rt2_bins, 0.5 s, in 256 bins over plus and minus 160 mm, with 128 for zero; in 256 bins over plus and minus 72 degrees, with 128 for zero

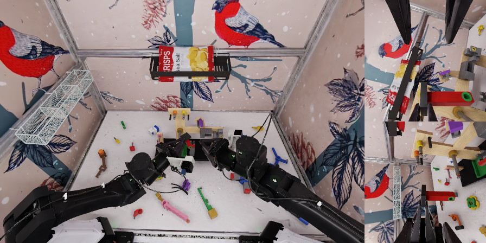R 250 -61 301, 69 67 -28, -10 -29 -95, 35. L 282 18 279, 77 -63 9, -12 -28 -95, 8. Camera -120 -6 802, 70 4 -72, 3 -100 -2

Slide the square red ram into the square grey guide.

0 128 128 128 128 128 128 160 128 129 128 127 128 128 255
